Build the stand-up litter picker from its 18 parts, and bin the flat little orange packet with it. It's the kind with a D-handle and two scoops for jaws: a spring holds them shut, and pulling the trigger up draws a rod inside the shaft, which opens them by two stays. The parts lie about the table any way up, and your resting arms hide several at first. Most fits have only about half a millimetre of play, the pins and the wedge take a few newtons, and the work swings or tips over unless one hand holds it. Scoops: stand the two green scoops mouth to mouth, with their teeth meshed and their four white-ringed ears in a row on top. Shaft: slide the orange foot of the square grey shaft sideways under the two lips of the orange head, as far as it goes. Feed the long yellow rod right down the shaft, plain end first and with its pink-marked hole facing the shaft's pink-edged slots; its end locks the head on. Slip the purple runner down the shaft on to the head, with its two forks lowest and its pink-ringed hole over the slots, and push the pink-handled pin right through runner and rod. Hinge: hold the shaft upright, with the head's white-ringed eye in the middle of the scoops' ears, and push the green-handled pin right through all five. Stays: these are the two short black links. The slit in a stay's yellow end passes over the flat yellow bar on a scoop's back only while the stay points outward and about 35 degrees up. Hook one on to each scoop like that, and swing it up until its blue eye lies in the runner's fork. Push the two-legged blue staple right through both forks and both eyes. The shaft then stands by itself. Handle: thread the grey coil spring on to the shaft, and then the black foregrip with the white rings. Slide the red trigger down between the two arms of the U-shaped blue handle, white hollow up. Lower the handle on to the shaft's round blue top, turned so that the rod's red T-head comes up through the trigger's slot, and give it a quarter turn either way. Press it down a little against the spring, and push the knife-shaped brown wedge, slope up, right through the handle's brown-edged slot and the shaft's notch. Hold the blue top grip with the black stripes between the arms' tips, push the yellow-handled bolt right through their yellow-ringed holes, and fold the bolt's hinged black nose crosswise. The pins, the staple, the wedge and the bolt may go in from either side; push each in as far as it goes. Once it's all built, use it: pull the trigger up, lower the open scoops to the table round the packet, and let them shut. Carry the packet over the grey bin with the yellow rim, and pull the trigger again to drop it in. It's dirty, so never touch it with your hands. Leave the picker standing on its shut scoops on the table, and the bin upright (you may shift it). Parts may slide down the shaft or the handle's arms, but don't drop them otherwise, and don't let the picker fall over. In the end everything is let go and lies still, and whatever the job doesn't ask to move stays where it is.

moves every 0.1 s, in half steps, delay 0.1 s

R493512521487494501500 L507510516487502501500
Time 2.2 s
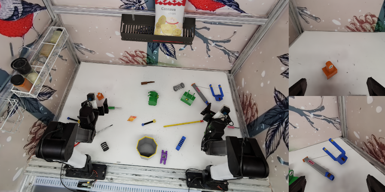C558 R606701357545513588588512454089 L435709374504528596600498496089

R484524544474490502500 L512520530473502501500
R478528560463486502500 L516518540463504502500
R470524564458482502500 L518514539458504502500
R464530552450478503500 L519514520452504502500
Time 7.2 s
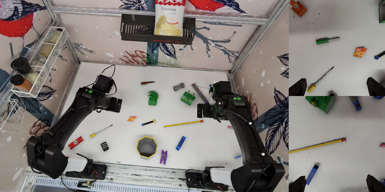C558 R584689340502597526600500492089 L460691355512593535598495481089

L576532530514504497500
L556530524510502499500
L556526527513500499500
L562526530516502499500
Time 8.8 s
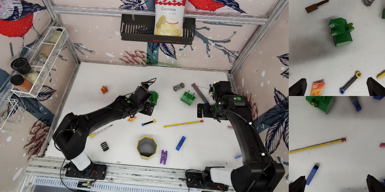C558 R584689341502597526600500492089 L503704363527582551592493462089

L591506540523506492500
L570506533520504495500
L567506532520504495500
L573504535521504493500
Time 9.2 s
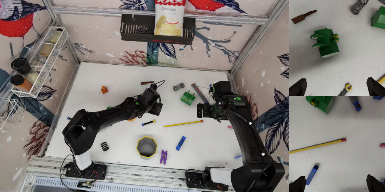C558 R584689341502597526600500492089 L514706366531578555590493458089

L591506540523506492500
L572508531520506495500
L570508530520506495500
L573506533521506496500
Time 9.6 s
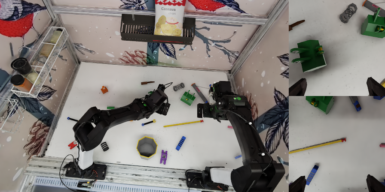C558 R584689341502597526600500492089 L526708368536573558588493454089

L590506539524508493500
L570508530520506495500
L567512527518506496500
L573510530521506496500
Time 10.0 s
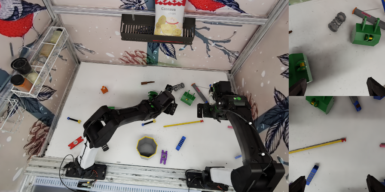C558 R584689341502597526600500492089 L537710371541568561586494449089

L591510534524508493500
L570512527518506496500
L567516524518506496500
L569512528520506498500
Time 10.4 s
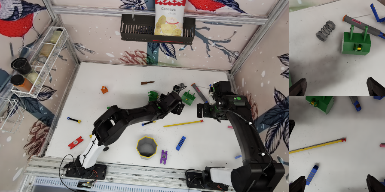C558 R584689341502597526600500492089 L549712374546563563583495445089

L576510530523506495500
L569516523518506496500
L555518517517506498500
L545514518516504499500
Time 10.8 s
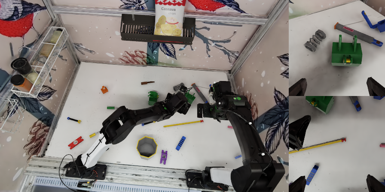C558 R584689341502597526600500492089 L560713377550557565581496441089

L538510519514502497500
L534510518513502499500
L528512515511502500500
L527514513511502500500
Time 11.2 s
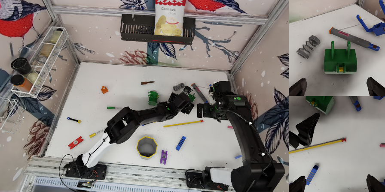C558 R584689341502597526600500492089 L564713378552554566580497440089

L525516512508500500500
L524516510508500500500
L524516510508500500500
L515516507507500502500
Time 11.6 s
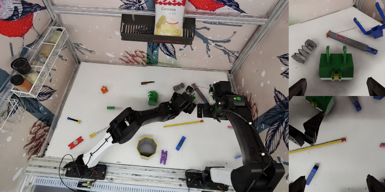C558 R584689341502597526600500492089 L568713379554552567579497439089

L510518507507500502500
L504518507506500503500
L504516507506498503500
L504518507506498503500
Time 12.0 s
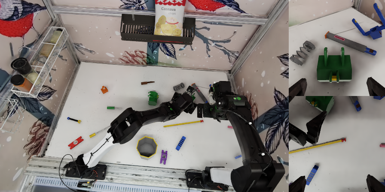C558 R584689341502597526600500492089 L568713379554551567579498438089

L504518507
L504516507
L504508504
L503498503
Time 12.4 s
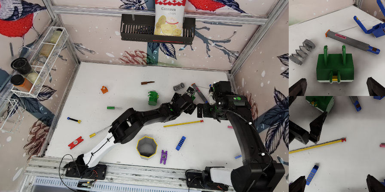C558 R584689341502597526600500492089 L569717380552552568579500439089

L504490501
L501490501
L500494500
hold
